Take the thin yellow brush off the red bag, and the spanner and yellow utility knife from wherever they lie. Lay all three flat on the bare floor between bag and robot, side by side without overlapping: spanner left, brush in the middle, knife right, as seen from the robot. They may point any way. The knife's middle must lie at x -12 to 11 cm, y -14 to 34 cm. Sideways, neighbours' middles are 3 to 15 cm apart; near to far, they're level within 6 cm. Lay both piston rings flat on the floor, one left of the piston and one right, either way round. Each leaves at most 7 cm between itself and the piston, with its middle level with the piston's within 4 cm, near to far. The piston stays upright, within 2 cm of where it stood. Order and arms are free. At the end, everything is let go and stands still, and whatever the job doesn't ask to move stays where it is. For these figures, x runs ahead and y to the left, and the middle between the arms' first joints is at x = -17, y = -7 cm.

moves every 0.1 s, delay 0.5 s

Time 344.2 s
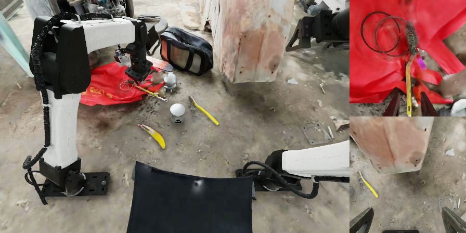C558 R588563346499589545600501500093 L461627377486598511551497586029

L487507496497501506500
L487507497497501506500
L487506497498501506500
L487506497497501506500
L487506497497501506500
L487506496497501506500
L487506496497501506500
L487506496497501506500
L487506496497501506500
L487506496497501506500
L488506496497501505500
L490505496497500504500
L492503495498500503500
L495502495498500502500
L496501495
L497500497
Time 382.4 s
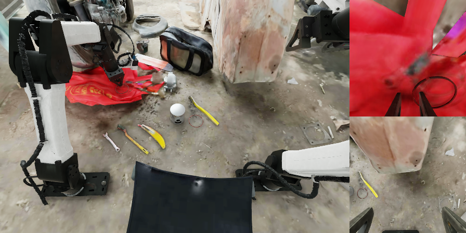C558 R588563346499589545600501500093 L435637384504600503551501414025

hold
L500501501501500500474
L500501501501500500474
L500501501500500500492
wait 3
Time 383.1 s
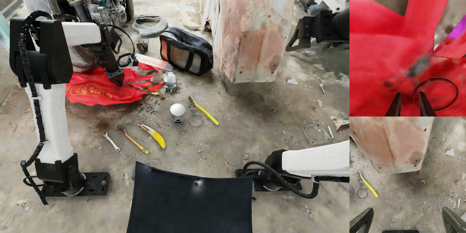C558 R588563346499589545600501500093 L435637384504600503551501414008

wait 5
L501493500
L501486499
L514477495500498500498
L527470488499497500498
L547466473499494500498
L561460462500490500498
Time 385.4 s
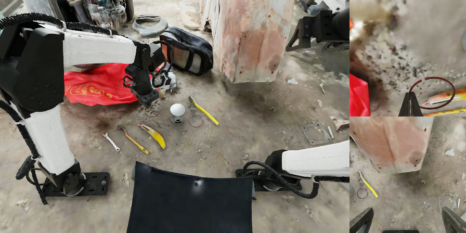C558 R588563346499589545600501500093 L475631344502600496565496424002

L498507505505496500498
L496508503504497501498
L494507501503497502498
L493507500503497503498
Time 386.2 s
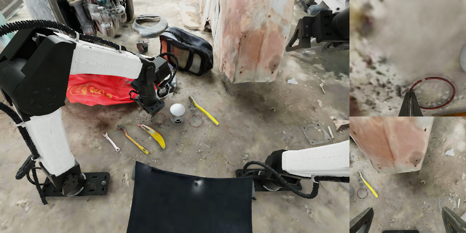C558 R588563346499589545600501500093 L479638342505600501570497429002

L493507499503497502498
L493507499503497502498
L496504500503497502498
L498501500502497502498
L498500500503497502514
L498500500503497502507
L498493501503497502507
L497486502503497502500
L490473502503497502500
L484461502503497502500
L468446501504496501500
L454431501505495500500
L440421502509489498514
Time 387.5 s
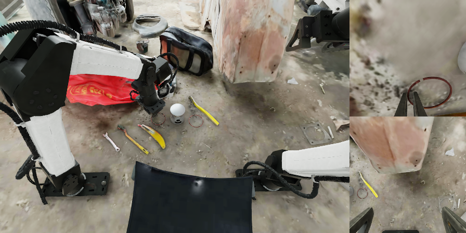C558 R588563346499589545600501500093 L479638341505600501570497429010

L434420498511484496514
L431424494513477495525
L430430490513473495519
L430436487514469495528
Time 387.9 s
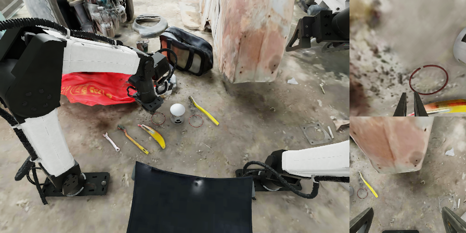C558 R588563346499589545600501500093 L476631341505600500571497430011

L431439486515466495520
L432437488516466495529
L433434491517466496519
L438435494516471498523
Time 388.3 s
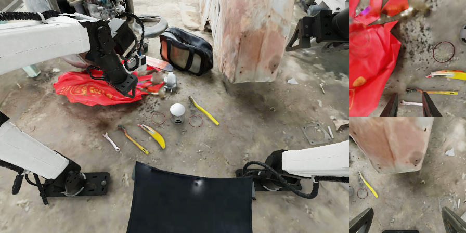C558 R588563346499589545600501500093 L454604345511598517585500447042

L444440493514476499514
L455451490510484500507
L464459489507491500500
L477470489504497500500
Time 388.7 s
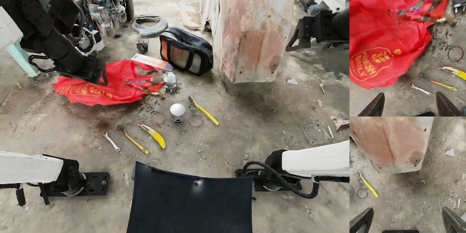C558 R588563346499589545600501500093 L435588343508595531597500475075

L485478492
L492487493
L494490494
L497492494
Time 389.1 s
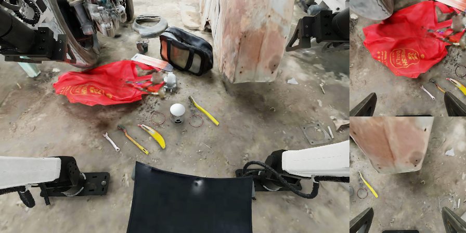C558 R588563346499589545600501500093 L416571343500589545600500501093

L498492495
L499492496503500501500
L499492497503500501500
L498492498504500501500
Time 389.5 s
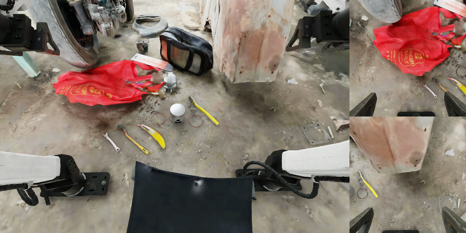C558 R588563346499589545600501500093 L411565342499589545600500503093

L498493498504500501500
L498493498504499501500
L498493498504499501500
L498493498504499501500
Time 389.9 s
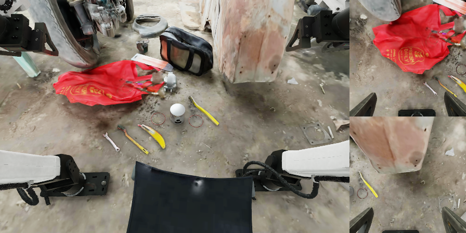C558 R588563346499589545600501500093 L411565341500590544600499501093

L498493498504499501500
L498493498504499501500
L498493498504499501500
L498493498504499501500
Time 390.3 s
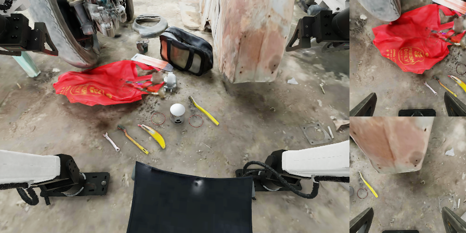C558 R588563346499589545600501500093 L411565341500590544600499501093

L499493498504499501500
L500493498504500501500
L500493498504500501500
L500494498503500501500
L500494499503500501500
L500494499503500501500
L500494499503500501500
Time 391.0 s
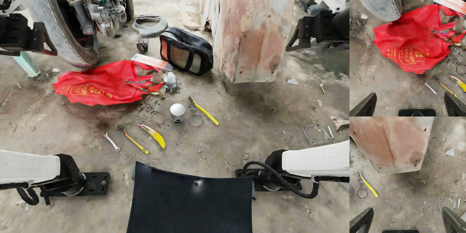C558 R588563346499589545600501500093 L410565341500590544600499501093

L500494499503500501500
L500494499503500501500
L500494499503500501500
L500495499503500501500
L500496500
L499498501
L499500502
L499500502
L499500503
L499500503
L499500503
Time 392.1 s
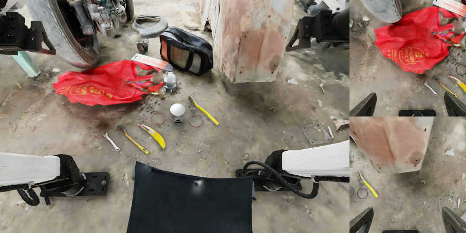C558 R588563346499589545600501500093 L410563340499589546600500501093

L499500502
L499500502
L499500503
L499500502
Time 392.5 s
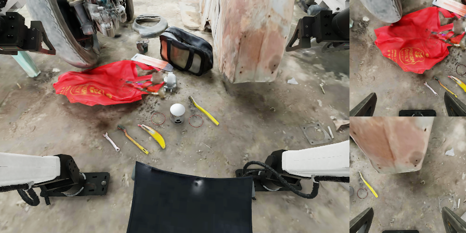C558 R588563346499589545600501500093 L410563340499589546600500501093

L499500502
L499500503
L499500503
L499500502
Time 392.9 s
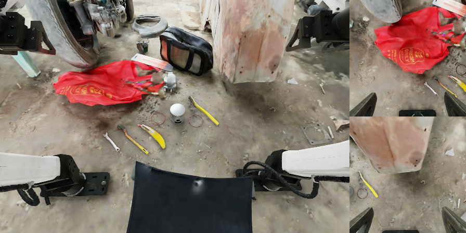C558 R588563346499589545600501500093 L410563340499589546600500501093

done
